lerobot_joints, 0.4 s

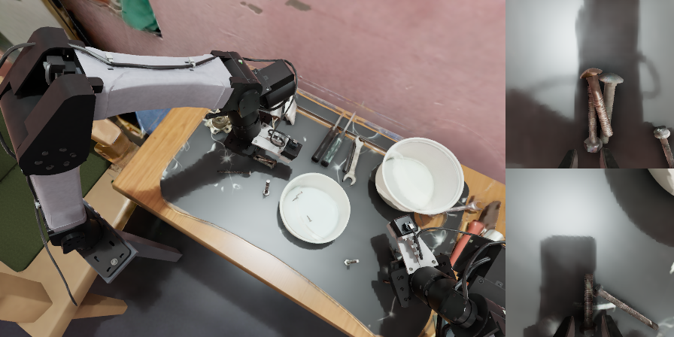R joints 8 102 60 -29 -8 -49, 370 -229 18, 29 20 -94, 83 -54 15, 23. L joints -20 117 85 -52 7 57, 374 162 19, 4 -14 -99, -97 -23 -1, 19. Camera 165 -11 619, 27 22 -94, 64 -77 0
{"right_j1.pos": 7.6, "right_j2.pos": 102.4, "right_j3.pos": 60.4, "right_j4.pos": -28.7, "right_j5.pos": -8.2, "right_j6.pos": -49.5, "right_grip.pos": 24, "left_j1.pos": -19.5, "left_j2.pos": 117.3, "left_j3.pos": 85.2, "left_j4.pos": -52.2, "left_j5.pos": 7.2, "left_j6.pos": 56.9, "left_grip.pos": 20}

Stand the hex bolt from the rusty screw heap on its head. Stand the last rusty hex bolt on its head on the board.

{"right_j1.pos": 7.6, "right_j2.pos": 103.5, "right_j3.pos": 60.6, "right_j4.pos": -28.3, "right_j5.pos": -8.3, "right_j6.pos": -49.5, "right_grip.pos": 24, "left_j1.pos": -19.3, "left_j2.pos": 117.9, "left_j3.pos": 85.2, "left_j4.pos": -52.2, "left_j5.pos": 7.3, "left_j6.pos": 57.1, "left_grip.pos": 20}
